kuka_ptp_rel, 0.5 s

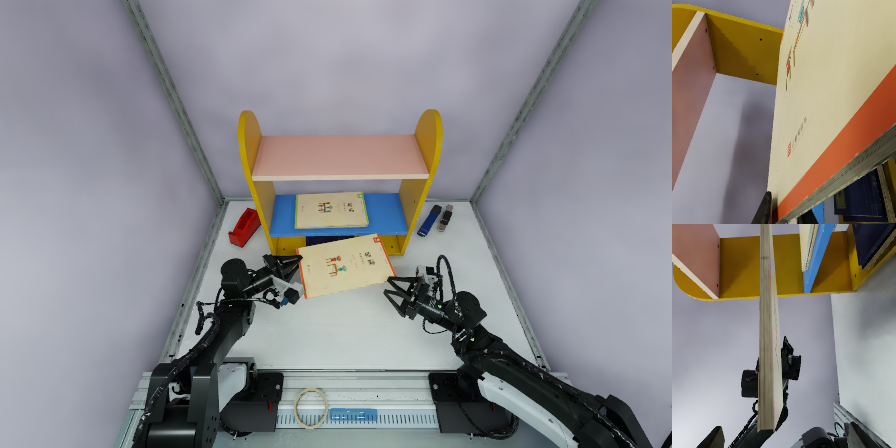R joints 33 43 10 32 -26 91, 206 -88 225, 53 85 -2, -3 -1 -100, 69. L joints 1 62 19 38 55 82, 286 167 231, 58 -81 -6, -20 -7 -98, 13. Camera -126 65 894, 64 -1 -77, 0 -100 1

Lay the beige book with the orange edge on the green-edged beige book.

R: GRIP(70.5)
L: PTP_REL {A1 -0.04, A2 -0.13, A3 -0.20, A4 0.24, A5 -0.20, A6 -0.24}
L: GRIP(0.0)
